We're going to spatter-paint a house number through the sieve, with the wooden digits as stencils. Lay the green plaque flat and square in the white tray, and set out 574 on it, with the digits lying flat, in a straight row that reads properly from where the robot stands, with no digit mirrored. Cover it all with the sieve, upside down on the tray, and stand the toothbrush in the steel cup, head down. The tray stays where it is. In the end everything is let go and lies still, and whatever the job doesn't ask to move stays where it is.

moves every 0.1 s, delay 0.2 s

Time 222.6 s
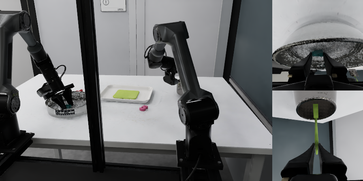C520 R567569522581524553447494584009 L423602479544586476546501589036

R496530500
R496526498
R496518498
R496514498
R497512498
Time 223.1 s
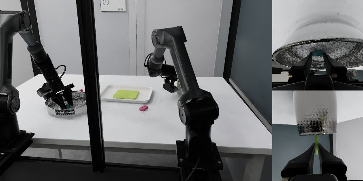C520 R566578522581524554446494584009 L423602479544586476546501589036

R497512498
R497511498497499500540
R497511498497499500540
R498510498497499500540
R498508498498499500521
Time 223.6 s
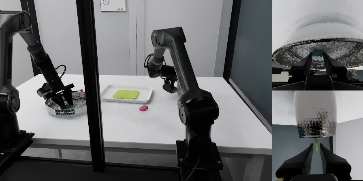C520 R566579522581524554446495584038 L423602479544586476546501589036

R499504499499500501508
hold
hold
hold
hold
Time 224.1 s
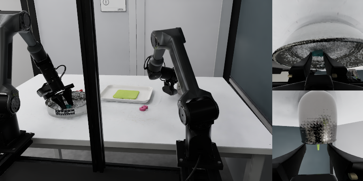C520 R566581522580525554445496584059 L423602479544586476546501589036

R495495497 L500496500
R490490494 L500492500
R482481487 L499486499501501502490
R478473482501502501500 L499480499502502503490
R482473482502502501500 L499480498502502503490
R488476479504506505500 L497482498504504507490
R494481478505508509500 L495485498507506510490
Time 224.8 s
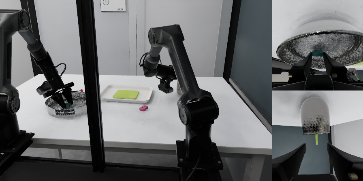C520 R558575518580527554445494583059 L423599478542588477547500588036

R498486481504508508500 L495488499506505509490
R500489482505509509500 L494490501508505510490
R501491483505509510500 L494492502508504510490
R502492483506509511500 L494492502509505510490
R502493487505507508500 L495494502507503507490
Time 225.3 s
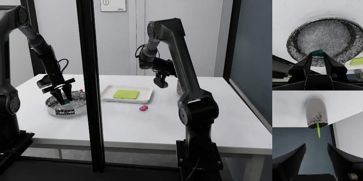C520 R556571513581532549453484587059 L422596477532593480553499584036

R502494488504506506500 L496494502507502506490
R502494489504506506500 L496494503507502506490
R502494488504506507500 L496493503507503506490
R502493487505507508500 L496492504508503506490
R502493488504507508500 L496492504508503506490
